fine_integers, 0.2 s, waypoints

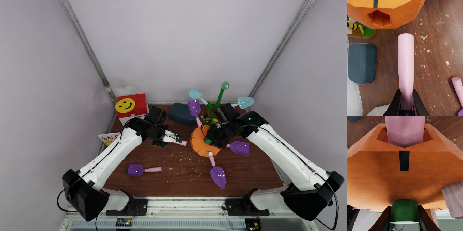R 256 -109 232, 17 35 -92, -56 -74 -38, 32. L 277 89 214, 23 -46 -86, -90 25 -37, 18. Camera -49 63 800, 64 1 -77, 0 -100 -1
25637,-10936,23189,-26075,8531,-785,3192,27710,8941,21367,16998,-24134,8041,1789

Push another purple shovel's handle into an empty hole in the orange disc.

25662,-10990,23135,-26110,8566,-656,0,29630,7714,23601,16766,-24032,9818,0
